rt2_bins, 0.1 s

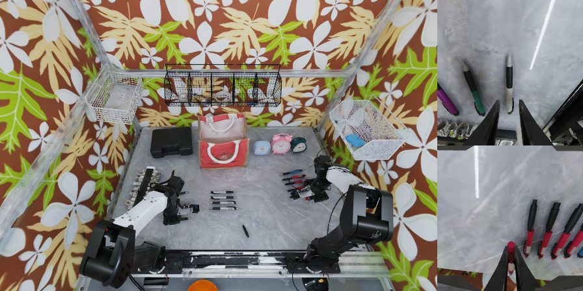R 261 -366 43, -1 -2 -100, 98 21 -1, 10. L 171 257 36, -1 1 -100, -99 -14 1, 27. Camera -105 63 901, 62 0 -78, 0 -100 0

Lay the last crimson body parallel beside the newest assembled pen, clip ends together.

0 128 128 128 129 128 128 255 128 128 128 128 128 128 180
